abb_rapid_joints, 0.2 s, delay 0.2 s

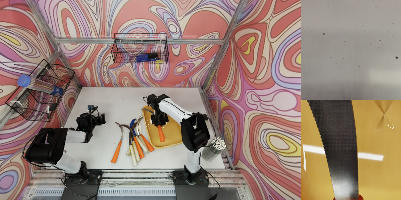R joints 31 106 85 -72 0 22, 283 -132 114, -5 -3 -100, 15 -99 2, 21. L joints -1 89 22 41 -3 -1, 383 307 85, 89 4 -45, 4 -100 0, 93. Camera -139 -72 883, 64 0 -77, 0 -100 0
T_ROB_R: MoveAbsJ [30.8,106.3,85.2,-72.4,-0.3,22.0], vmax, fine, tool0;
T_ROB_R: g_MoveTo 20.6;
T_ROB_L: MoveAbsJ [-1.1,89.5,21.8,41.3,-3.3,-0.7], vmax, fine, tool0;
T_ROB_L: g_MoveTo 93.2;

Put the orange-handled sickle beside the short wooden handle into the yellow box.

T_ROB_R: MoveAbsJ [20.5,104.4,79.8,-66.7,1.1,7.2], vmax, fine, tool0;
T_ROB_R: g_MoveTo 0.0;
